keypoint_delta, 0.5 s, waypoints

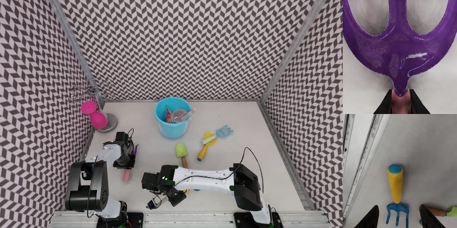R 8 808 207, 12 99 10, -54 -2 84, 58. L -241 867 358, 1 100 9, 100 0 -4, 23. Camera 884, -1 77 64, 100 1 0

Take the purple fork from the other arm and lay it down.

R503501498513495506518500498 L499504493476501492521501489
